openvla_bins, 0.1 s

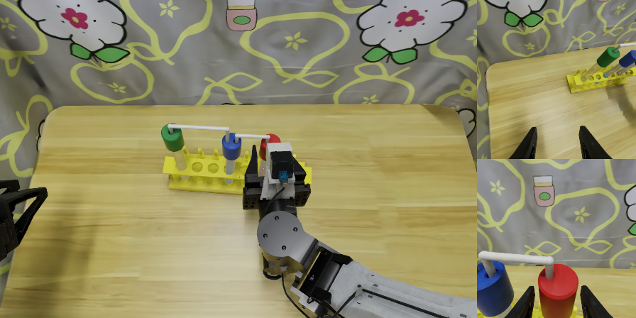R 53 -12 586, -6 -87 48, 100 -5 4, 49. L -283 43 458, 32 -40 86, 95 21 -25, 45. Camera 712, 0 -39 -92

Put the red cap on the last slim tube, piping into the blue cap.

128 132 126 128 128 128 134 128 128 128 128 128 128 123
